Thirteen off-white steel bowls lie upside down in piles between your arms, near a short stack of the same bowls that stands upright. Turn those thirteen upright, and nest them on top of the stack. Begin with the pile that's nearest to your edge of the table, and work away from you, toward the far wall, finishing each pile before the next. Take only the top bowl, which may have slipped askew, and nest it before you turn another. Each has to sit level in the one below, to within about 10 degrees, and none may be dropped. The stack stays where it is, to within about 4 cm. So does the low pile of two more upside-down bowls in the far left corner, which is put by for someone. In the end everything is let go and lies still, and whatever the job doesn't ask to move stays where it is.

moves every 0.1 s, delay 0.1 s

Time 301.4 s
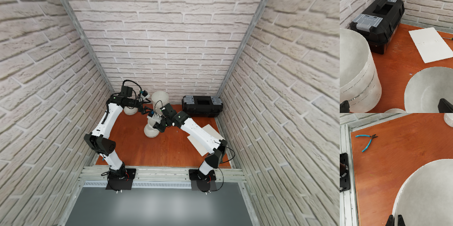C551 R472651338430570512523507597005 L471633374584548525529498404093

R501485496510496499496 L502513490499500505500
R502482497507497501496 L495515499498498504500
R501481497506497502496 L494516501497498504500
R501480496505498503496 L494515501497498503500
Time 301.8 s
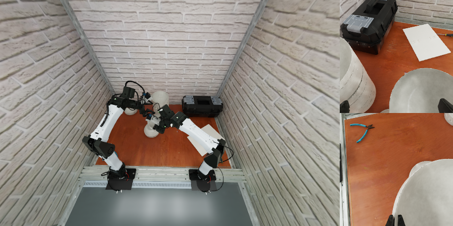C551 R472652338433573514521501598005 L474633371583550524528500404093

R500480496505498503496 L494514500497498503500
R500483496504498503496 L495512500498499502500
R500487496503498502496 L496505500
R501491497 L497500500
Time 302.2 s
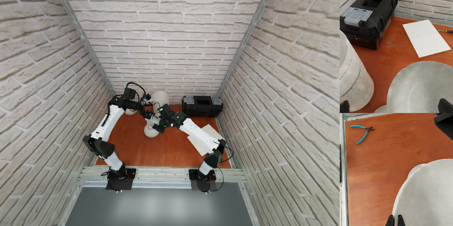C551 R472649338431571515519498598005 L473637371582553523529498404093

R502493497 L498497500
R502495498 L499497499
R501496498
R501496498
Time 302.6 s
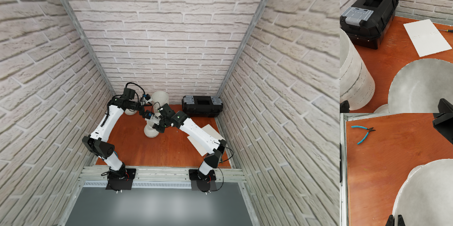C551 R472648337431571515519498598005 L472637371582552524529499404093

R500497499
hold
hold
hold
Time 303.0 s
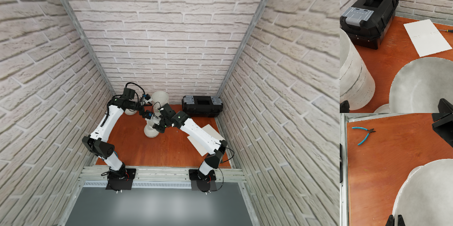C551 R472647337431570515519497598005 L472637371582552524529499404093

L506510507494499502460
L512520514489499505460
L517526518491499504460
L520533518495499502474
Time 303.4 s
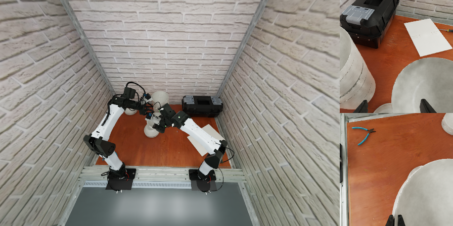C551 R472647337431570515519497598005 L474639375581555523529496405045

L518534508496500502483
L516528505
L512517503500500500500
L510513501499500500500
